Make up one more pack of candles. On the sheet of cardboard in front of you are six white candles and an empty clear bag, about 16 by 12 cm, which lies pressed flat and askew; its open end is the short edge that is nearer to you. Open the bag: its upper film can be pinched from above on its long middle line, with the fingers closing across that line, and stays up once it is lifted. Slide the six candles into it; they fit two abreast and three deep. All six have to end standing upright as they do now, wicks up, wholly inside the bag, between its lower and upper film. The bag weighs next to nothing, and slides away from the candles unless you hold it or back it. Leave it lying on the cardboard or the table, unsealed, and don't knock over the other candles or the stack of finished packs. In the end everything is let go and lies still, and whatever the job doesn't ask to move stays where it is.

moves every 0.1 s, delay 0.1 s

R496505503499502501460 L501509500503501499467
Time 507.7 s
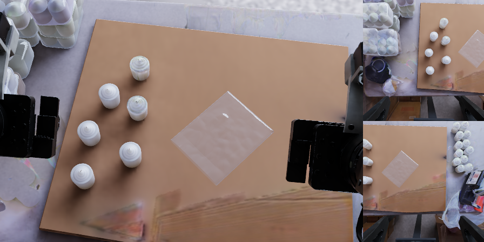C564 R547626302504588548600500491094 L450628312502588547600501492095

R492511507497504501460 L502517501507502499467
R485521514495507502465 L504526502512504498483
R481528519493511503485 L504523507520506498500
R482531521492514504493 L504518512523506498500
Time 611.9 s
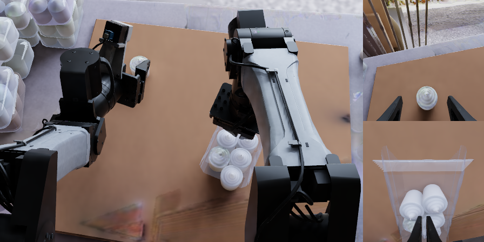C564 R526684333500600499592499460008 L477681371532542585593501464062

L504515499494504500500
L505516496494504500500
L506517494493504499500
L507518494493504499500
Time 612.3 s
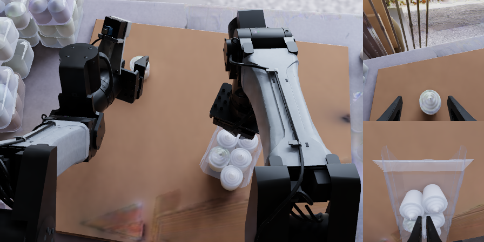C564 R526684333500600499592499460008 L476680373532542585593501464062

L507517494494504499500
L506516495494504499500
L506514495495503500500
L504509496497502500500
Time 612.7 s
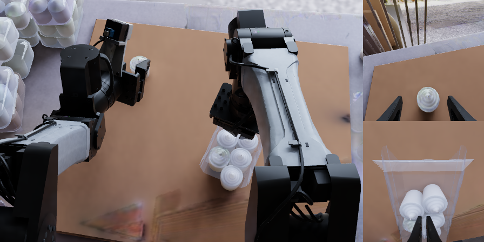C564 R526684333500600499592499460008 L477683372533545583593500463062

L502503498
L502501499
hold
hold
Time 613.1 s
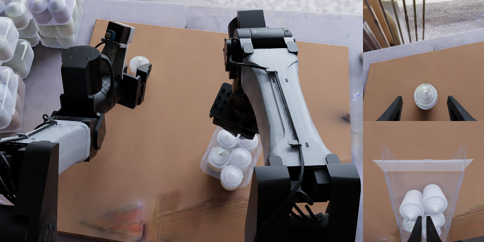C564 R526684333500600499592499460008 L477684371535546582592499462062

hold
L502509502498500501500
L503516504
L502517505497500501500
L502514506498499501492
L503507507500499501492
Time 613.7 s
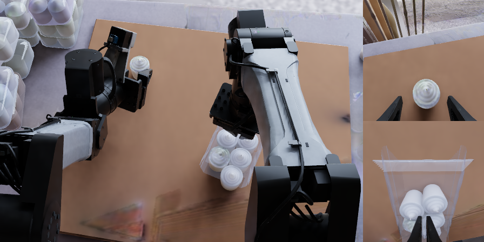C564 R526684333500600499592499460008 L477691371534550579592498461058

L503505508
L503505507500499501500
L502504507
L501502508
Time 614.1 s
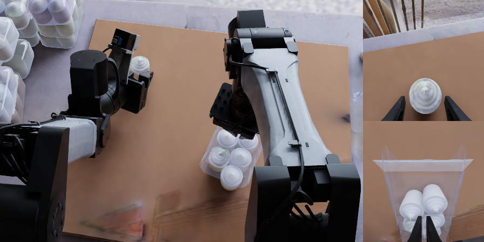C564 R526684333500600499592499460008 L478694373535552578592497461054

L501503507501499502500
L501503507
L501500506
L501498504
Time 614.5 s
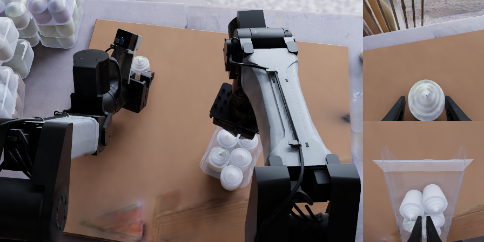C564 R526684333500600499592499460008 L479696374535553578592497461054

L500496504
L500496504
L500496504
L500496504
L500496504
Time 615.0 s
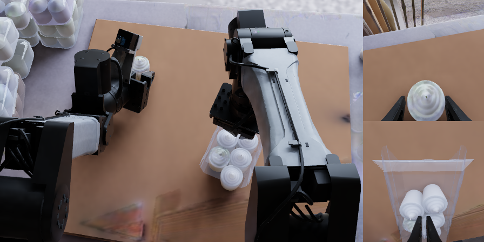C564 R526684333500600499592499460008 L479696374534553578592498461054

L500496503
L500497502
hold
hold
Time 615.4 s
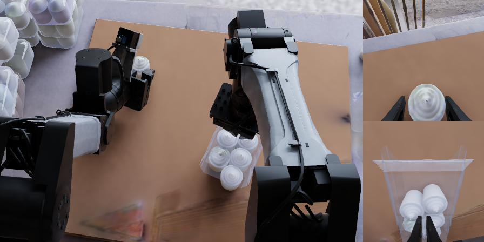C564 R526684333500600499592499460008 L479695374533552579592499462054

hold
hold
hold
L500501500499500500476
L500501501499500500476
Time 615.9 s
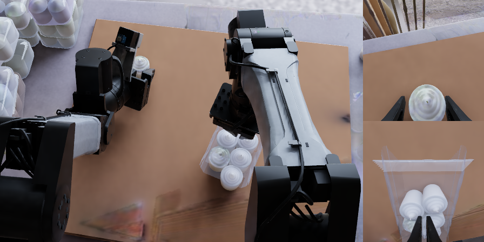C564 R526684333500600499592499460008 L479695375533552579592499462043

L500500501499500500487
L500501500499500500495
L500492498501500499500
L500481497503500498500
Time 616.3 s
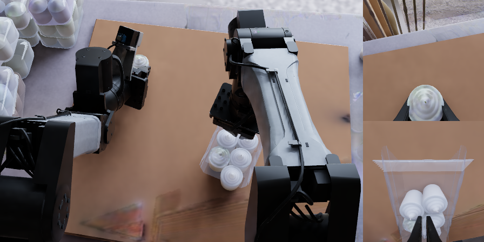C564 R526684333500600499592499460008 L479695375533551579592499462035

L504479483503499498506
L508478469503498498500
L509477469504498498500
L510476469505497498500
L508479468506495498500
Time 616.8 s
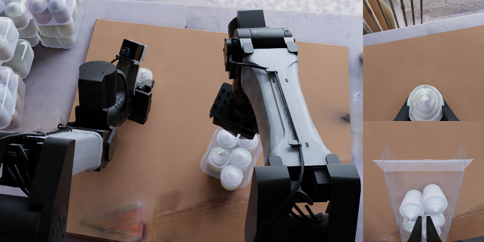C564 R526684333500600499592499460008 L482693365534552579592499461035

L508483462505495498500
L510483461505494497500
L509482463505494497500
L507482464506493497500
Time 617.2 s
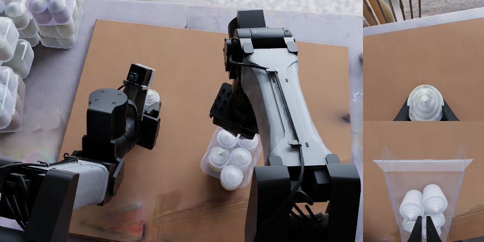C564 R526684333500600499592499460008 L486693351532552579593500463035

L506483463506493497500
L506485462505493497500
L506485462504493497500
L506485463504492497500
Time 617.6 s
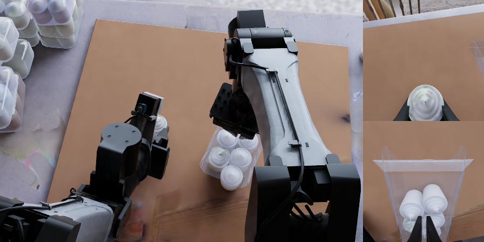C564 R526684333500600499592499460008 L490691337530551581594501465035

L505487462504492497500
L504491461503492498500
L504494461503491498500
L506496462502490498500
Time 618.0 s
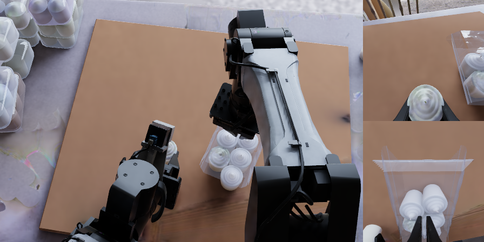C564 R526684333500600499592499460008 L495689325529549582594501466035

L505499463501490498500
L509502469500489498500
L514504475499488499500
L511505482499488499500
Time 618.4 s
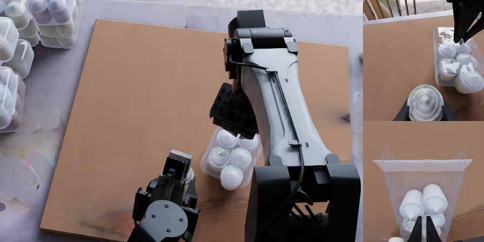C564 R526684333500600499592499460008 L503688313529546584594501467035

L511505491499487500500
L511503498500487499500
L510502505500489500500
L508502510500492499500
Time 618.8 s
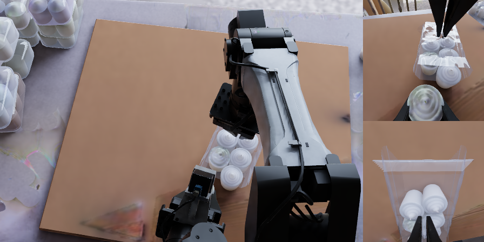C564 R526684333500600499592499460008 L512689309524547585596501471035

L503502515499493500500
L503502516498494500500
L502502517498495500500
L500504516498496500500
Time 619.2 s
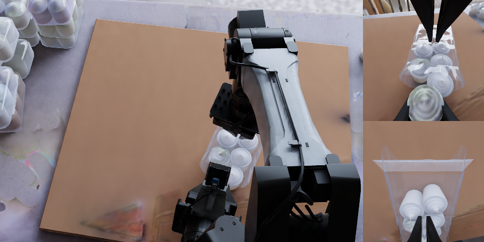C564 R526684333500600499592499460008 L516689313522548585597501475035

L497505510498497500500
L498506508497498500500
L499505508
L500505509497498500500
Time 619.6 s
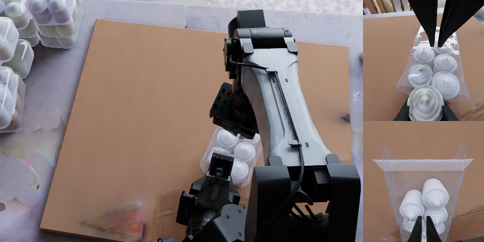C564 R526684333500600499592499460008 L517691316520549585597501476035

L499506508497499500500
L499506507
L499506508
L499504507
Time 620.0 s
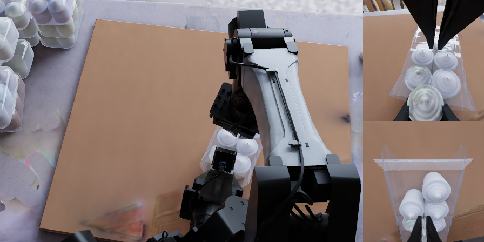C564 R526684333500600499592500460008 L518693318520551584597501476035

L499501506
L498498504
L497498504
L497498504
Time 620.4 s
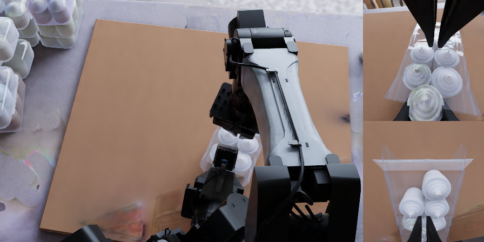C564 R526684333500600499592500460008 L518694319520552583597501476035

L497498504
L497498503
L499497502
L500498501
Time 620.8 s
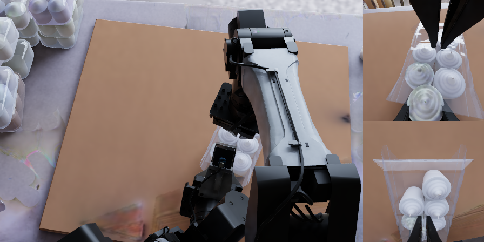C564 R526684333500600499592500460008 L518694319519552583597501477035

L500498501
L500498501
L500498501
L500498501
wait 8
L500499500500500500514
L500499500500500500508
hold
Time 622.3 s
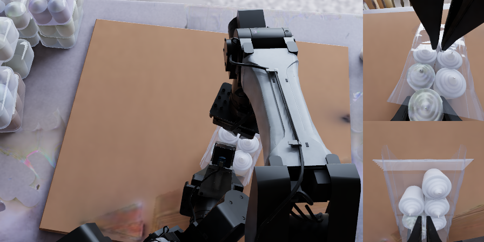C564 R526684333500600499592500460008 L518693320519551584597501477042

hold
L499501498
L499501498
L499501498
L497501491
L496501484
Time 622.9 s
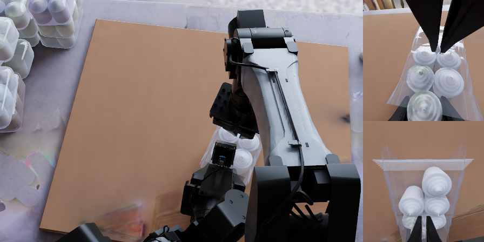C564 R526684333500600499592500460008 L518693320520551584597500477043

L493503476
L491507470498499503500
L491511474498502504500
L492512480498506504500
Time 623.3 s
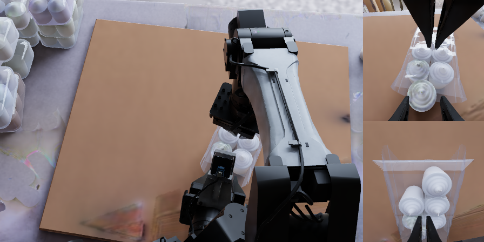C564 R526684333500600499592500460008 L518690314522549584597499475043

L495514486499511503500
L502512488500516502500
L506507492500515501467
L506503496501510500467
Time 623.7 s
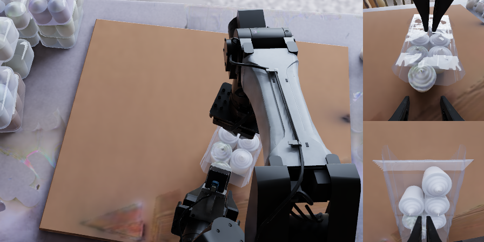C564 R526684333500600499592500460008 L516694310529550581594500467027

L505502496500507500483
L502504495500505501500
L500507495499504502500
L499507496499503502500
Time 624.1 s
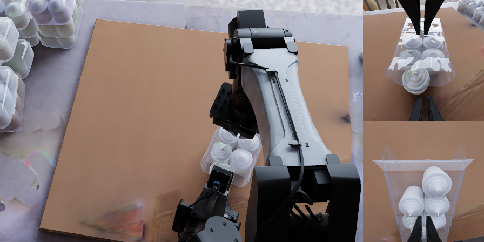C564 R526684333500600499592500460008 L518693310533549581593499463010

L500506502
L502505509
L503505514
L506504517
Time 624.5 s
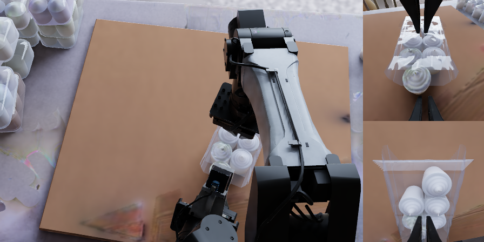C564 R526684333500600499592500460008 L517694311533550580592500461010

L509501518
L509500517
L507500512
L507501511
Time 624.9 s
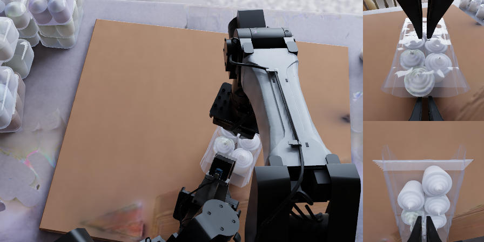C564 R526684333500600499592500460008 L519694316533550580592501461010

L507501511
L507501512
L506500512
L506500512
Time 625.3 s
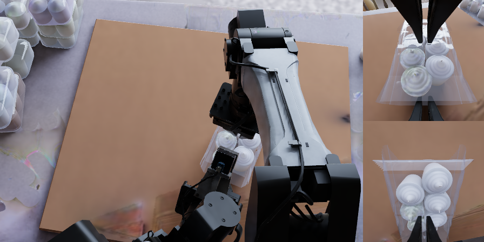C564 R526684333500600499592500460008 L519695318533551580592501461010

L507501512
L506501510
L505501507
L504501505
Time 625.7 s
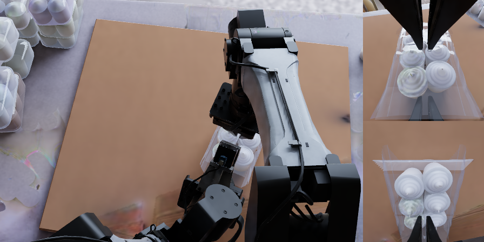C564 R526684333500600499592500460008 L520695321534550579592500461010

L503501504
L503500504
L502500504
L501500502
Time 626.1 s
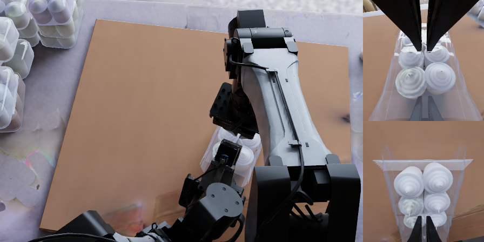C564 R526684333500600499592500460008 L521695321534550580592500461010

hold
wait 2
L497500493
L495499485
R500500500500500500518 L491497476
